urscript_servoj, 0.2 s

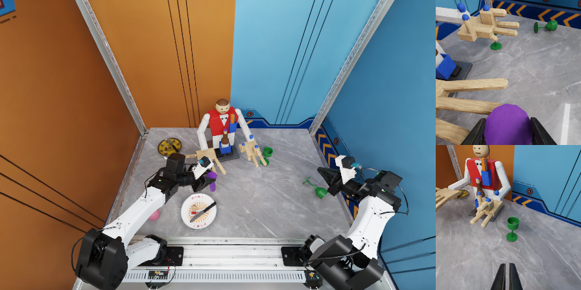R joints -48 59 55 -55 -73 -61, 253 -344 282, 81 53 -25, 56 -83 2, 5. L joints -21 66 44 -14 38 25, 274 92 201, 37 -79 -48, -91 -42 -1, 46. Camera -123 55 885, 64 1 -77, 0 -100 -1
servoj([-0.8357, 1.0327, 0.9581, -0.9623, -1.2756, -1.0613]) # right
rq_move(241) # right
servoj([-0.3594, 1.1593, 0.7657, -0.2479, 0.6607, 0.4417]) # left
rq_move(130) # left

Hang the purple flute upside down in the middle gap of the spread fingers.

servoj([-0.8318, 1.0196, 0.9582, -0.9805, -1.2934, -1.0462]) # right
servoj([-0.3365, 1.2090, 0.7937, -0.2469, 0.6790, 0.4604]) # left
rq_move(254) # left
